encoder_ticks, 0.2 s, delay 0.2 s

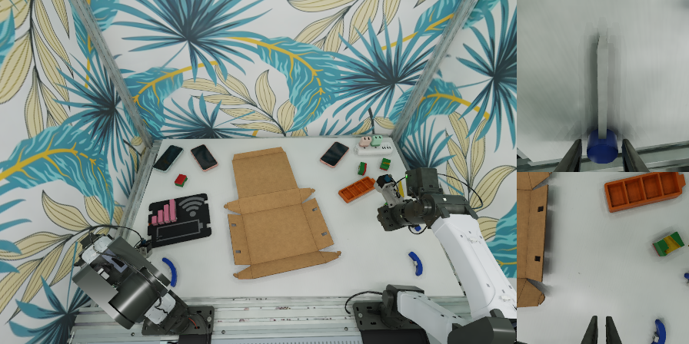R joints -5 58 54 -61 -8 -19, 234 -302 171, 41 11 -91, 26 -97 0, 6. L joints 54 79 36 -48 -4 69, 98 460 19, -9 3 -100, -26 -97 0, 34. Camera -128 65 859, 62 0 -78, -2 -100 -2
1991,2707,2667,1349,1957,1837,6,2659,2946,2452,1504,2003,2829,34

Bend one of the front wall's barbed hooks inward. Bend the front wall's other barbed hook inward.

1991,2707,2667,1349,1957,1837,6,2658,2919,2479,1448,2001,2827,35
